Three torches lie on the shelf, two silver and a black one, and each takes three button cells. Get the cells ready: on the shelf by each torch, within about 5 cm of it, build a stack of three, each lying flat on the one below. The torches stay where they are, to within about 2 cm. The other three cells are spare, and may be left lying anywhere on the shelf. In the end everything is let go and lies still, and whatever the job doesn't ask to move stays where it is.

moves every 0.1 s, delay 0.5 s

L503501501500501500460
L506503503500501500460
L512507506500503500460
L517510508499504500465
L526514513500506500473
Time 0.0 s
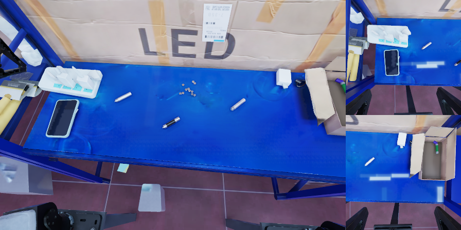C562 R594569300504589545600498495095 L412568312502589545600502493095

L533517518500507500490
L543524524499509501500
L548528529500510501500
L555533534500512501500
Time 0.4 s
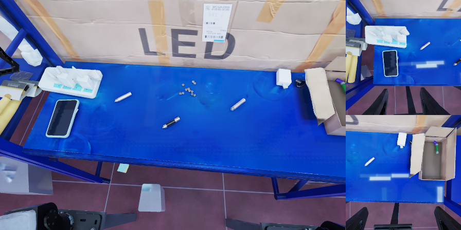C562 R594569300504589545600498495095 L415569312504589545599501490039

L558535536501512501500
L561535539501513501500
L562535539502514500500
L562536539502514500500
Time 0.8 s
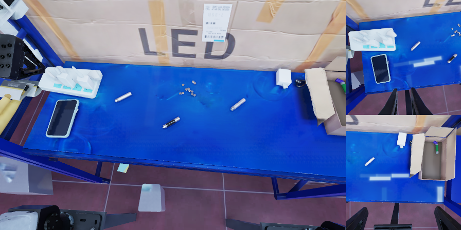C562 R594569300504589545600498495095 L430576318510590542597501475021

L563535539502514500500
L565534539503515499500
L566532540504517499500
L566532539504518498500
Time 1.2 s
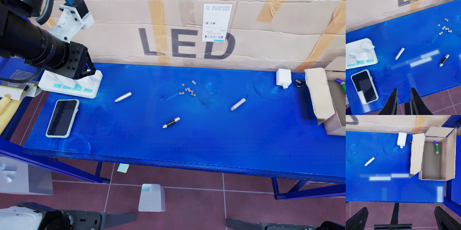C562 R594569300504589545600498495095 L447588327515592537592501460021

L566534537503519498500
L563537533502519498500
L560539529501519498500
L550538523501517498500
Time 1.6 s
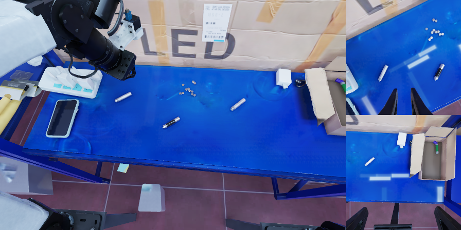C562 R594569300504589545600498495095 L470605338520593531583501444021

L543536519501516498500
L530530512501513499500
L523525509501511499500
L515517504500509499500
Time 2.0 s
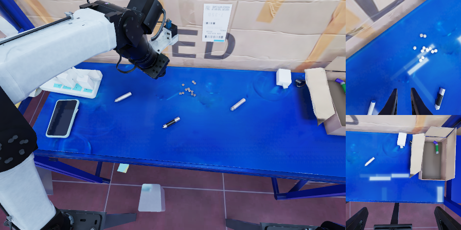C562 R594569300504589545600498495095 L487617348524593528573501432021

L511510503500507498500
L509505501500505498500
L507502501500504498500
L506502501500503499500
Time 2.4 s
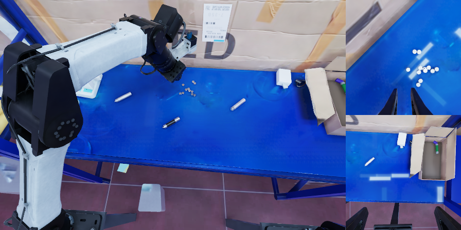C562 R594569300504589545600498495095 L498630355528593524563501422021

L506503500
L505503500
L505503500
L505503500
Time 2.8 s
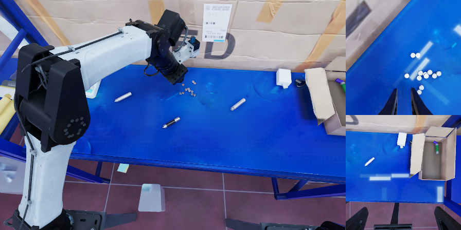C562 R594569300504589545600498495095 L500632355529593523560501420021

L504502499
L502501498
L501500498
hold
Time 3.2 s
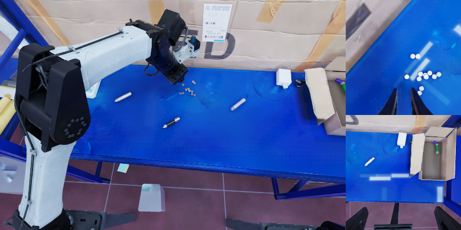C562 R594569300504589545600498495095 L500632355530593523559501419021

hold
hold
L501508499
L502514499
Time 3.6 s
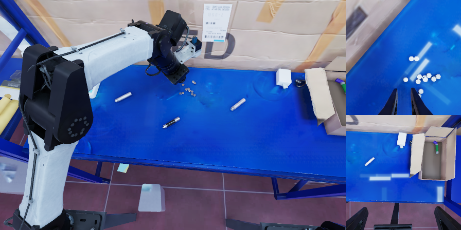C562 R594569300504589545600498495095 L501633355531592523558501419021

L503519499
L503521498
L502521497
L500517498
L499515499
L498515500
L498517500
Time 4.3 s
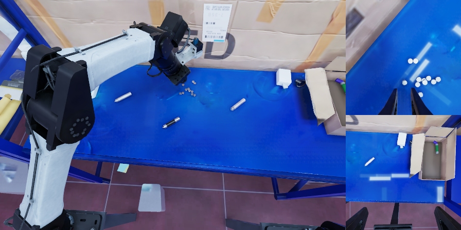C562 R594569300504589545600498495095 L503635356531592523558501418021

L498518499
L497516498
L497513498
L497509499
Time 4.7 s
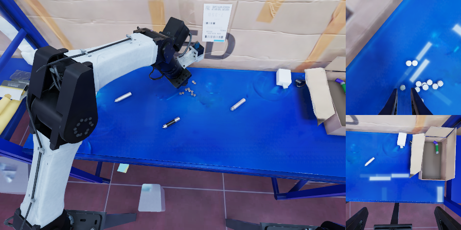C562 R594569300504589545600498495095 L504638355531592523557501418021

L497509499
L497509498
L497509498
L497508498
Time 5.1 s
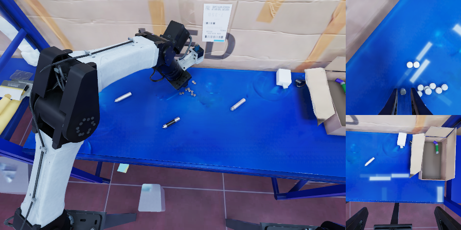C562 R594569300504589545600498495095 L504640356531592523557501418021

L498505499
L498505499
L497505498
L497504498
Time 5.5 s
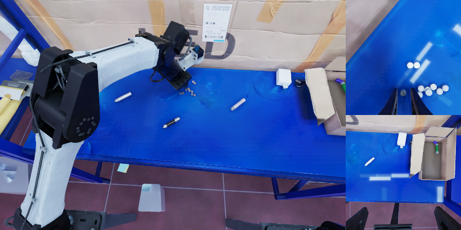C562 R594569300504589545600498495095 L504641356531592523557501418021

L497504497
L497504497
L497504497
L497504497
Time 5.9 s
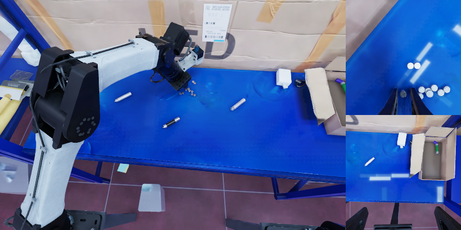C562 R594569300504589545600498495095 L504641356532592524557501418021

L497504497
L497504497
L497504497499500501487
L497504497499500501487
L498504496498500501494
L498503494
L498504494497501501500
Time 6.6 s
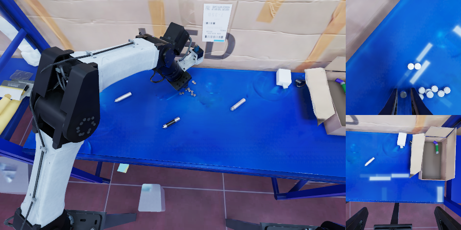C562 R594569300504589545600498495095 L504641356532592524558501418021

L498504494497501501500
R498501502500500500460 L503482500501501498500
R495503504500499500460 L507461506505501495500
R490506508500498500460 L509438508509501492500
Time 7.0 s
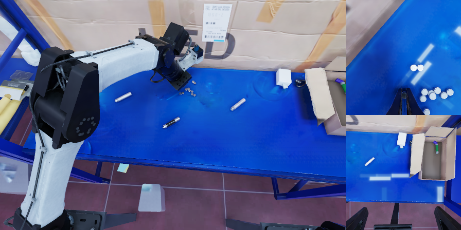C562 R594569300504589545600498495095 L504641357532591526558503419008

R485510512500497500463 L510416509513501489500
R477515518500496500472 L497413505512496490500
R472519524500495500491 L484416501512492490500
R464524531500494500500 L464432492508486493500
R460527537500493500500 L450448489506482495500
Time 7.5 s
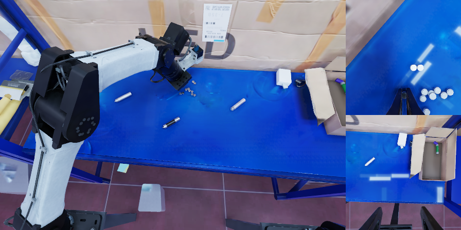C562 R592570301504589545600498497046 L503641356531592524558502419008

R454530542501492500500 L437456491506477496500
R451532546502492500500 L431457494507475496500
R449534548502492500500 L431457496509474496500
R448534549503492500500 L433459497511474496500
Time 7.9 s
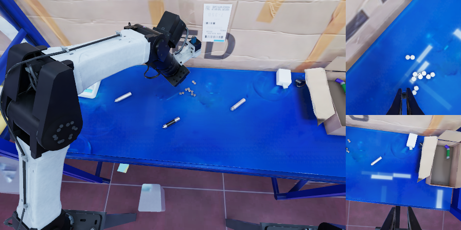C562 R582576307499590543600498506018 L499628350532591526562501421008

R448535549503491500500 L438471498511475496500
R447534548503491501500 L443483499511476497500
R447534548504490501500 L461498507511479498500
R446531550505490502500 L477507515511481498500
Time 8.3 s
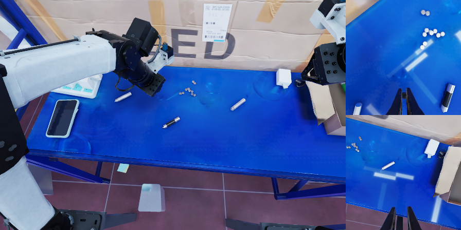C562 R568586317494591541598498518018 L478627340523594524576498435008

R446530550505489502500 L492505524513485497500
R445531549505488502500 L499501529514487497500
R447534545504488502500 L501495531513490497500
R449537540503488502500 L503490529513493497500
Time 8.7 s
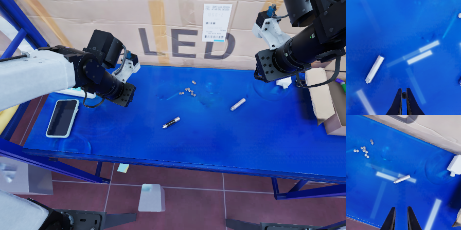C562 R551601330490592537595498530018 L456629330514596526590499456008

R457536533502488502500 L504483527513495497500
R463534527502489502500 L504481525512497498500
R473528518502491502500 L503480524511498498500
R480522513502492502500 L503480523511498498500
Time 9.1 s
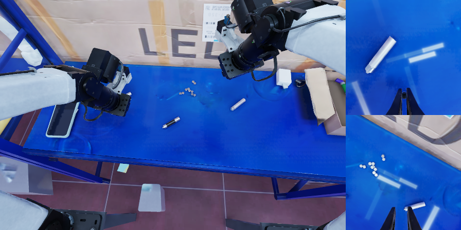C562 R533616346486592536591498542018 L451639328509596526595500469008

R485514509502494502500 L503480523511498498500
R488508507502495503500 L504480523511499498500
R490503505502496502500 L503481520510499498500
R491501503501497502500 L503482517508499498500
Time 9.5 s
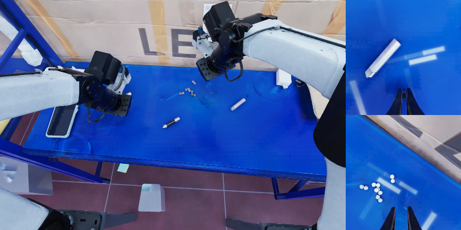C562 R523628354482592535587498549018 L451639329508596528596500472008

R493502501 L503484513506500498500
R493503501 L502487509505500499500
R493503501 L501491504
R494503501 L500495501
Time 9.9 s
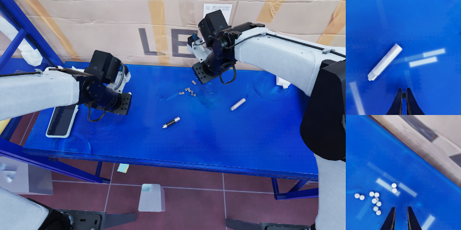C562 R521633356480592535585498553018 L451639331508594532596501473008

R495501500
R497499500
R499498500 L500501498
hold
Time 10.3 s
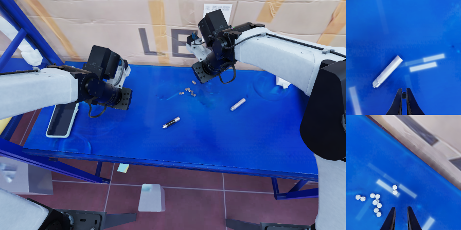C562 R520633357479591535584498554018 L452635335509592537596501473008

hold
L500501498
L499501499
L499501499
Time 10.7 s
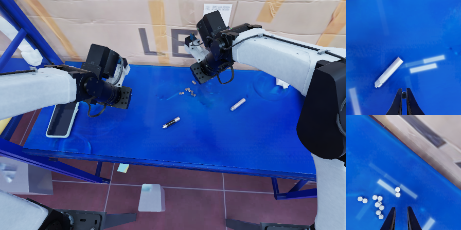C562 R519634357478591535583499555018 L452634335509592538596501473008

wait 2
R496508500
R491516500
R491522500
R494528500
R498525499 L500507500
R502520499 L499512501
R502514499 L499516501
R502512499 L498519501
R502512499 L497523499
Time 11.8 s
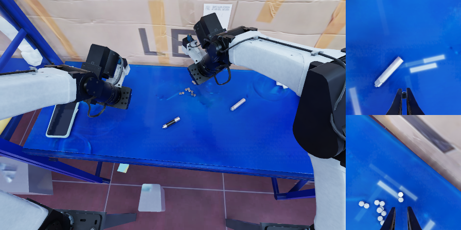C562 R516637357477591535582499557018 L452635335509592537596501473008

R503514498 L496525498
R503515497 L496525498
R503514497 L495524498
R503513497 L496521498
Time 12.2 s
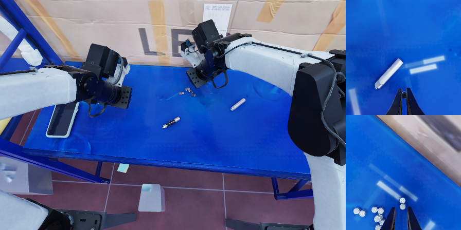C562 R515640358477591536582499557018 L453634335510592539596501473008

R504512496 L496518497
R504511496 L496516497
R504511496 L496516497
R504510496 L496516496497500501500
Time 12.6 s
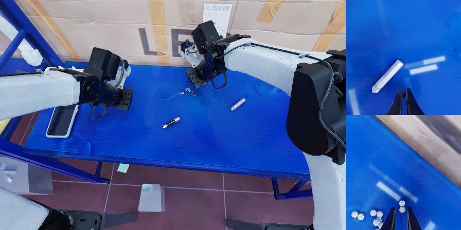C562 R515641358477590536582499557018 L452638336510592539596501473008

R503509497 L496516495497500501500
R503507498 L497514495497500500500
R502504499 L498508497
R502504498 L499504498
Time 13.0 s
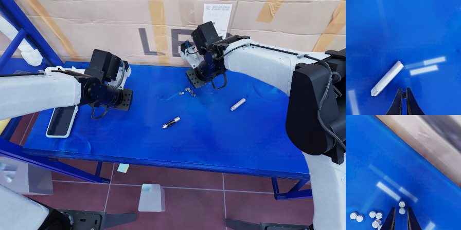C562 R515641358477590536582499557018 L452639336510591540596501473008

R501504498 L500504497
R501504498 L500504496
R502504498 L500504496
R502504498 L500504496
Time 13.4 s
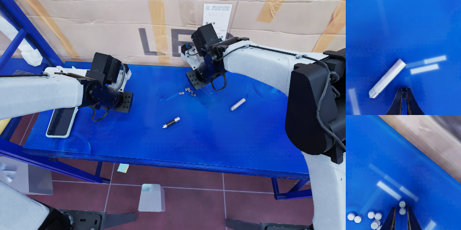C562 R515643358477591535583499556018 L452641336509592539596501474008

R502504498 L500504496
R502504498 L500504496
R502504498 L500504496
R501504498 L499504497
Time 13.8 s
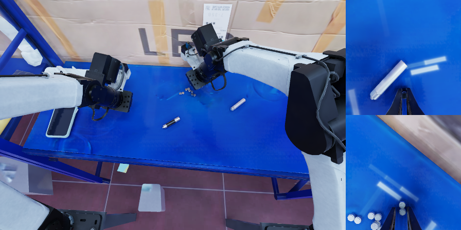C562 R515643358477591536583499555018 L451641336509592539597501474008

R501503498 L499504497
R501503498499500499489 L500504497498500501511
R501503498499500499489 L500504497498500501511
R502503498499500499495 L499504497498500501508
R503503498 L497504496
R503503498 L497504496
R503503498 L497504496
R500483504504501501500 L498490502503499500500
R497463510508501504500 L500476507508499499500
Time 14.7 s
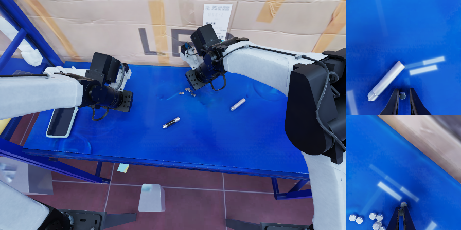C562 R515643358476590535583500556008 L452641336511591539596500473018

R496442512512501506500 L501464510511499498500
R495422514515501508500 L501452513514499496500
R506418504514503507500 L514447516512501497500
R515419495512505506500 L527447517510504498500
R530430481509507505500 L544454518506507500500
R540443473506509504500 L558458518504510500500
R551453467504511503500 L566468517501510501500
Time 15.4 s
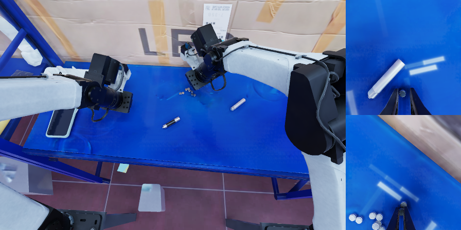C562 R515642358477591536583499556008 L452641335511591540596500473019

R554455467505512503500 L567476514499510502500
R553458467506511503500 L569478514500509502500
R552460467507511503500 L570478515501509502500
R547472470507511503500 L568479515501508501500
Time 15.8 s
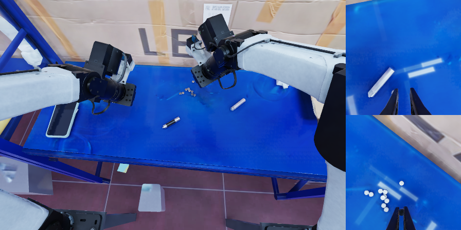C562 R523631349479590538585499552008 L462630339516589542594499465019

R544483473507511503500 L565482515501508501500
R529497486507509503500 L552491512501507501500
R516506499509508503500 L543499509501506501500
R503503513511506504500 L526504505502505501500
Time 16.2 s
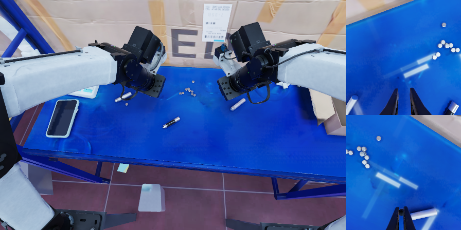C562 R543628334486593535591499541008 L485629343519592535588500452019

R498500520512505504500 L516504504503504499500
R495492524512504504500 L510495504504503498500
R495489522511503503500 L510489507505503497500
R496484520511503503500 L511485508506502496500
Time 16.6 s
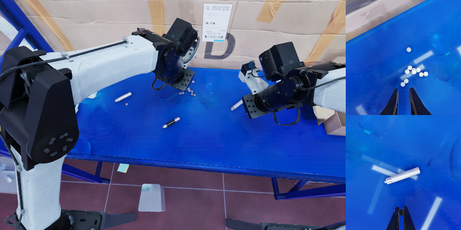C562 R556635321491595530595499531008 L504632347521593530583500444019

R496481518510502503500 L511485508506502496500
R496480517509501503500 L512483508506502496500
R495480516509501503500 L511483508506502496500
R495480516509501503500 L511483508506501496500
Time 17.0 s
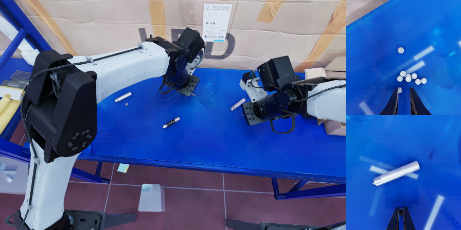C562 R557641321492594532596499527008 L505638346518595527581501442019

R495480515509501503500 L511483508506501496500
R496481514508500503500 L509483507505501497500
R496482511507500503500 L508484506505501497500
R497484509506500502500 L507485505504500498500
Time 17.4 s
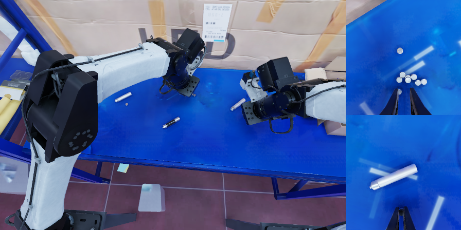C562 R557641322493594533596498526008 L505638346519595527581501441019

R497487507504500502500 L506486504503500498500
R498493505 L504488503503500498500
R499497503 L501492501
L499495500
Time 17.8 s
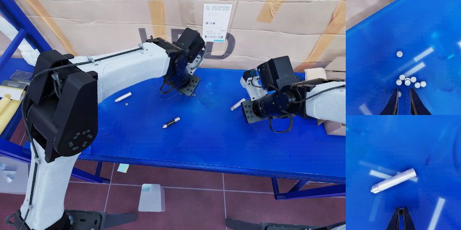C562 R557639324492593537597498525008 L506638347520594528580501441019

L498495499
R500502499 L498496499
R500502499 L498497499
R499502498 L498500499
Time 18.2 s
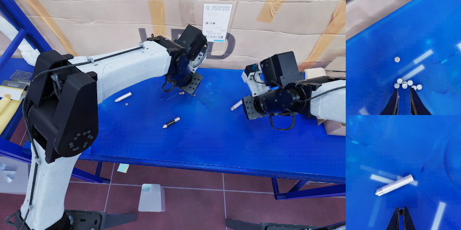C562 R556636326491591541597498525008 L508636348522593530580501440019

R499502498 L498503499
R500502499 L498504499
R500502499 L499503499
R500502499 L499502500
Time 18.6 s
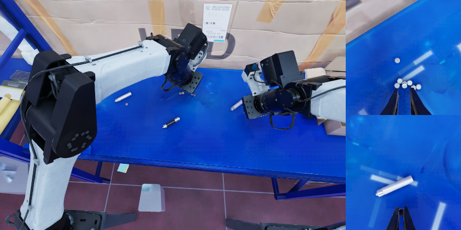C562 R556636326491591541597498525008 L508634349523592531580500440019

hold
hold
hold
R501508499 L500506500
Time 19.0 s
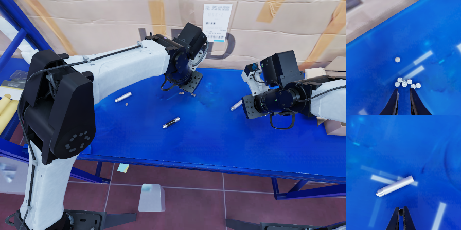C562 R556636326491591541597499525008 L508634348523592531580500440019

R501513499 L501510501
R501516499 L502513501
R501519498 L502514501
R502520496 L502516500
R502519496 L502519499
R502518496 L502520499
R502518497 L502521499
R502516497 L501522498498500502500
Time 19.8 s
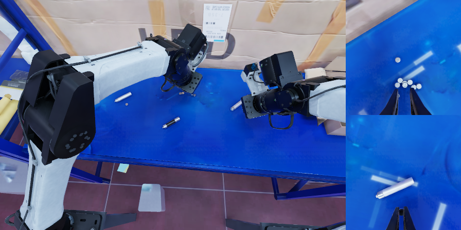C562 R556637327490591541597499525008 L508634349523592532580501440019

R502514496 L500522498497500502500
R502511496 L499521498497500502500
R502510496 L499521498497500502500
R502509496 L499521497497500502500
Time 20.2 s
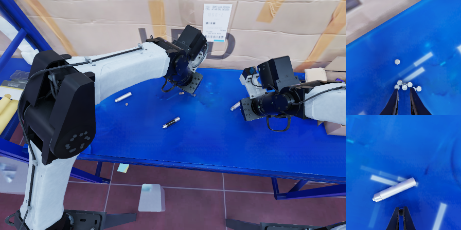C562 R556640326490591541597499525008 L509635349524591533580501440019

R503510495 L499521497497500503500
R502508495 L499519497497500502500
R502505497 L499513497497500502500
R502505496 L500504499
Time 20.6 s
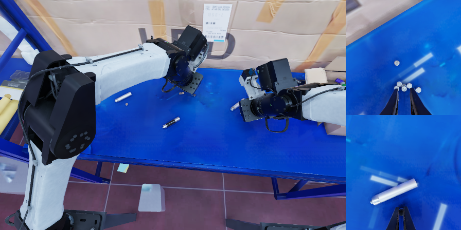C562 R556641327490590542597499525008 L509635349524591534580501440019

R502505496
R502505495
R502505495
R502505495
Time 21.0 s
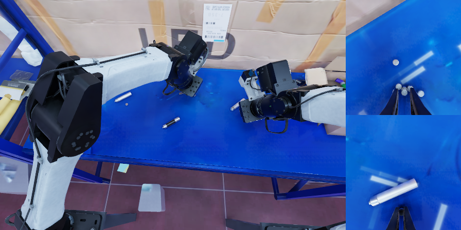C562 R556642327490590542597499525008 L508641349522592531580501440019

R502505495
R502505495
R502505495
R502505495
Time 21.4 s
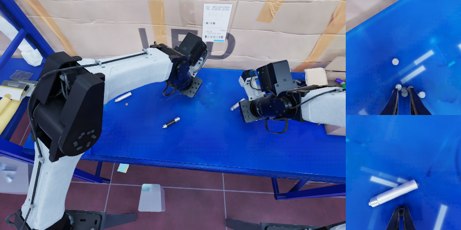C562 R556642327490590543597499526008 L508641349522592531580501440019

R502505495
R502505495
R502505495498500499510 L501499500500500499489
R502505495498500499510 L501499500500500499489
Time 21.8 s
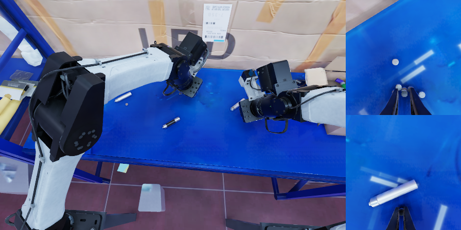C562 R556642327490590543597499526008 L508641349522593531580501440019

R501505495497500499507 L501499500501500499494
R500505494497499499500
R499505494497499499500
R499505494497499499500
